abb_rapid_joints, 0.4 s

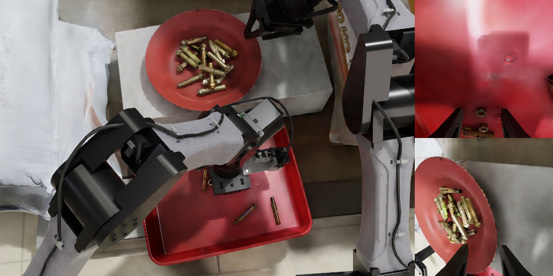R joints 5 137 122 -71 -30 -5, 472 -133 170, 1 51 -86, 19 -85 -50, 38. L joints -53 132 82 -39 1 29, 240 -57 21, 0 0 -100, -99 -13 0, 45. Camera 1 -13 907, 34 -1 -94, -7 -100 -1
T_ROB_R: MoveAbsJ [5.1,137.5,122.4,-71.0,-29.9,-5.4], vmax, fine, tool0;
T_ROB_R: g_MoveTo 38.3;
T_ROB_L: MoveAbsJ [-53.2,132.1,81.9,-39.2,0.6,29.1], vmax, fine, tool0;
T_ROB_L: g_MoveTo 45.0;

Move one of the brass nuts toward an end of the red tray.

T_ROB_R: g_MoveTo 38.9;
T_ROB_L: MoveAbsJ [-53.1,132.2,82.1,-40.0,0.5,29.1], vmax, fine, tool0;
T_ROB_L: g_MoveTo 44.0;
